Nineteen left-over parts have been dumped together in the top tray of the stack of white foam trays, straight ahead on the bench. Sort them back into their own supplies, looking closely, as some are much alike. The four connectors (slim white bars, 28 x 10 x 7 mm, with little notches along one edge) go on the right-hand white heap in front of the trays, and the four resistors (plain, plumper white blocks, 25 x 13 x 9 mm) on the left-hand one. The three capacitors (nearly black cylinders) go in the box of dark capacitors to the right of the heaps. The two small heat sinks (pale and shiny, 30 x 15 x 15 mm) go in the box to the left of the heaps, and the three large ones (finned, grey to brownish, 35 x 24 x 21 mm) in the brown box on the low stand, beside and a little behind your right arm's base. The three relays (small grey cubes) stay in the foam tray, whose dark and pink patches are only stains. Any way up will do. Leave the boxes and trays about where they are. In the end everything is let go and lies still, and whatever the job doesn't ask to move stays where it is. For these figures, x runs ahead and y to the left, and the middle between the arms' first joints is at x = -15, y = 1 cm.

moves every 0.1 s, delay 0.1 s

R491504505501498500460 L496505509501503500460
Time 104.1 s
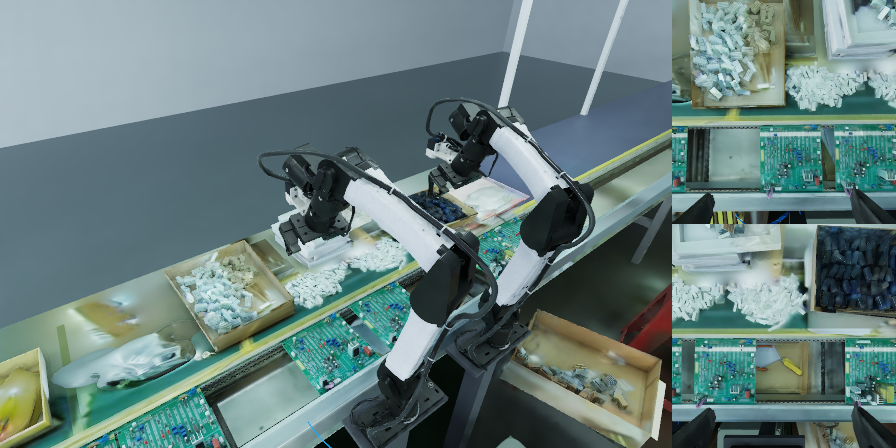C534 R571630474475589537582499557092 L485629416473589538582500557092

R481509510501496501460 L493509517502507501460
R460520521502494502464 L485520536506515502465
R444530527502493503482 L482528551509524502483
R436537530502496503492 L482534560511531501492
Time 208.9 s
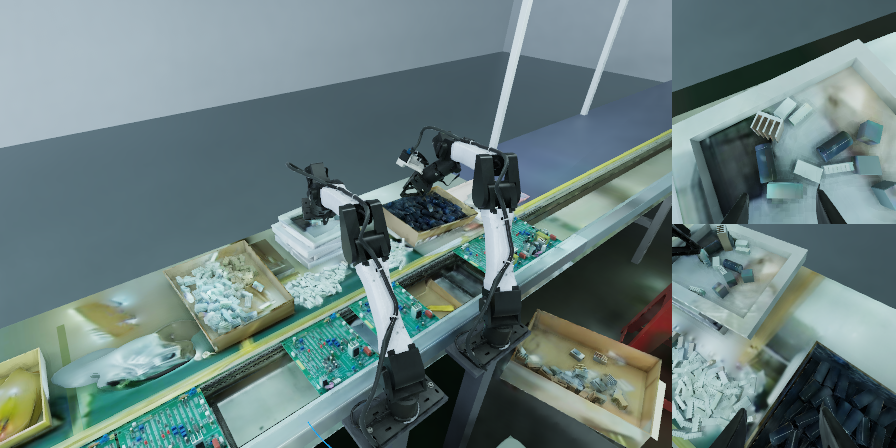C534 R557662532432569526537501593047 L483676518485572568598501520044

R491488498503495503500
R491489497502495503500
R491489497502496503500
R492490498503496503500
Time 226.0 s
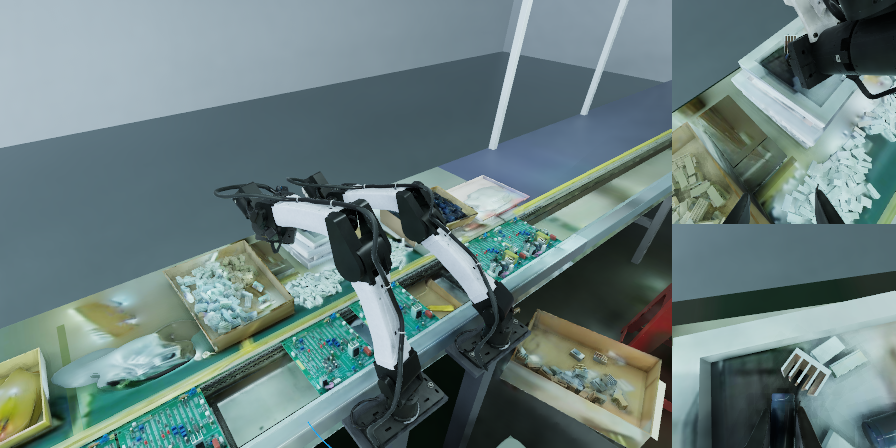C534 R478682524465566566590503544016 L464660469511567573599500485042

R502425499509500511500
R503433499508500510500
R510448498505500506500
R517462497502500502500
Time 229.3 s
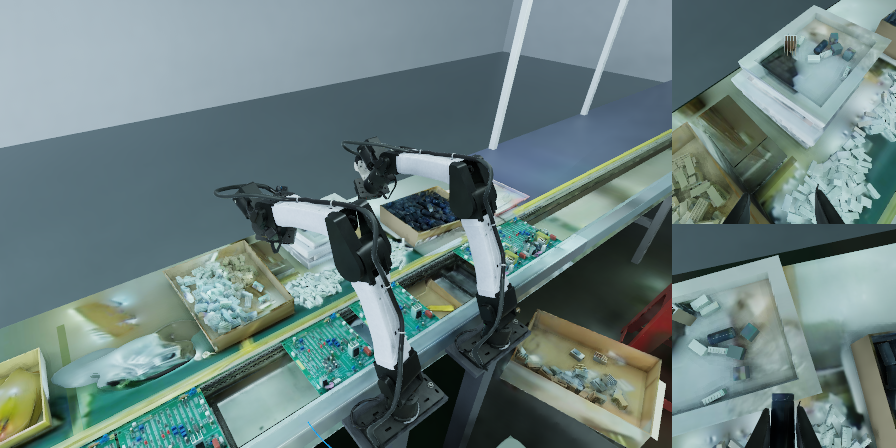C534 R528664525477580556594503535016 L464660469511567573599500485042

R583500533495527500500
R583502531494529500500
R581499534496530501500
R571513537498528501500
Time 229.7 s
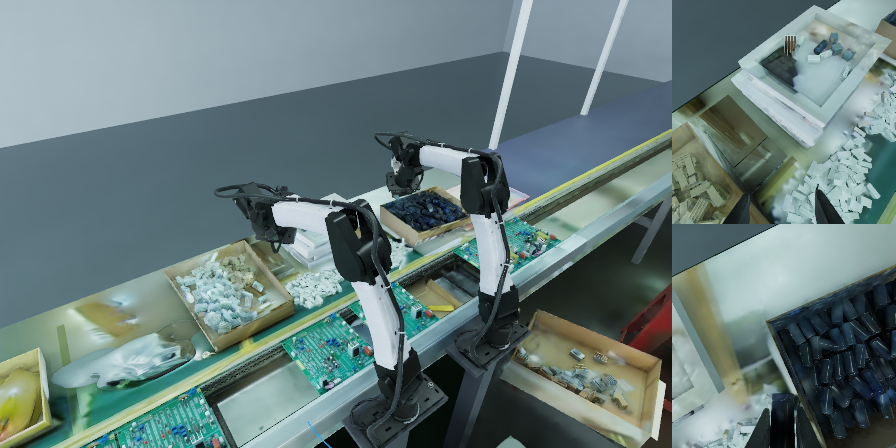C534 R558663534494584553600504506016 L464660469511567573599500485042

R564538535496526501500
R541558524495518500500
R523562517496512499500
R510554505496507499500
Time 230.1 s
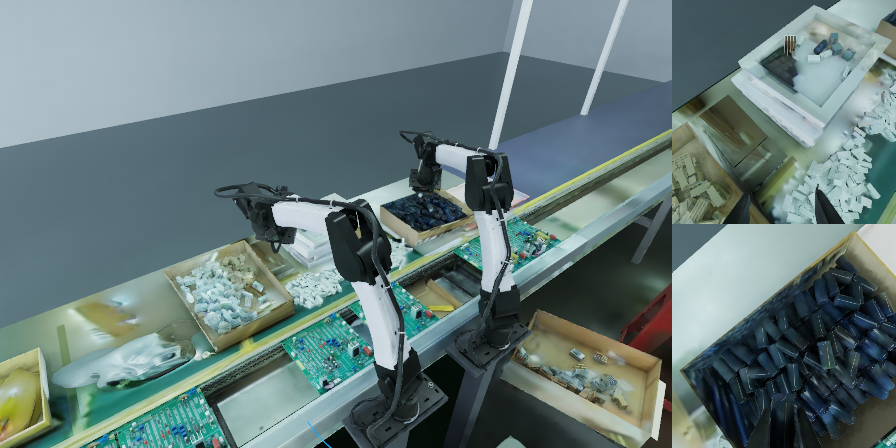C534 R575673544504585553599506484016 L464660469511567573599500485042

R503548501496504498500
R501536500497503498500
R501529501497503498500
R501523501497503498500
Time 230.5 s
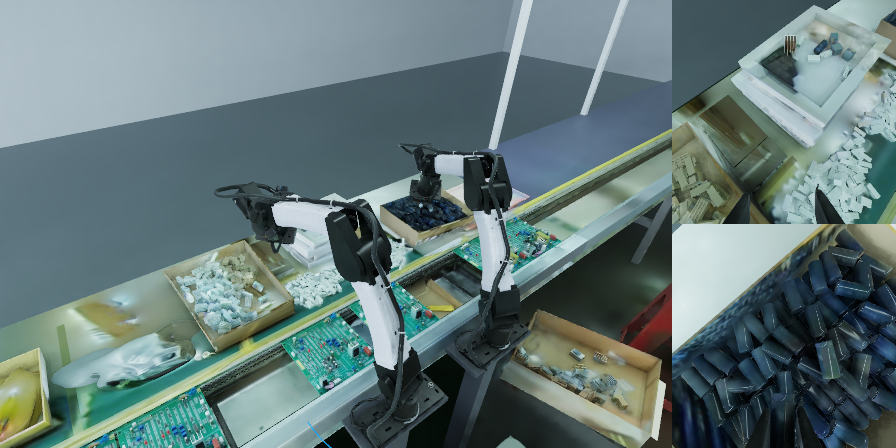C534 R576681544504585552598506483016 L464660469511567573599500485042

R501521501498503498500
R501520501498503498500
R502520500497503498500
R502518501497502498500
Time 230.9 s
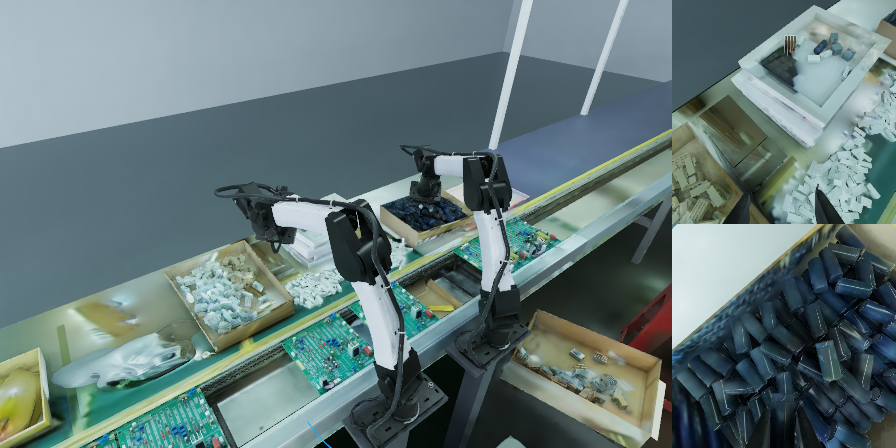C534 R576681544504585552598506483016 L464660469511567573599500485042

R501518501497502498500
R501515501498502499500
R500507501
hold
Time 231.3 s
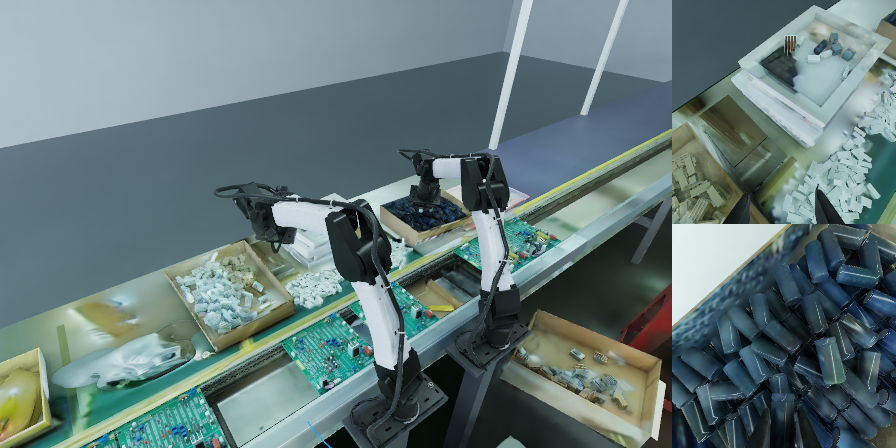C534 R576686544506587550598504481016 L464660469511567573599500485042

hold
hold
hold
R499500500500500500514
